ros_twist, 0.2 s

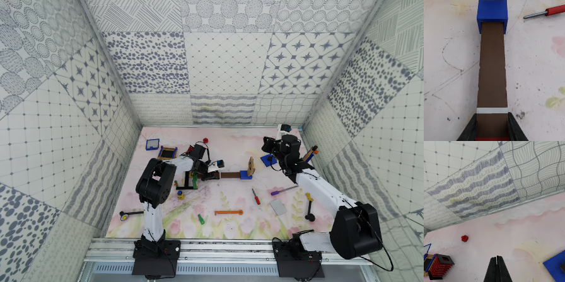R 443 -198 248, 91 23 -36, 5 -89 -45, 0. L 350 40 39, 1 -72 -70, -100 -3 1, 30. Camera -95 65 906, 62 1 -78, 1 -100 0

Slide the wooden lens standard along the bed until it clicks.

right_twist: {linear: {x: -0.086, y: 0.021, z: -0.235}, angular: {x: 0.15, y: 0.58, z: 0.67}}
right_gripper: {position: 0.000}
left_twist: {linear: {x: -0.002, y: 0.001, z: -0.001}, angular: {x: 0.00, y: 0.00, z: -0.01}}
left_gripper: {position: 0.000}
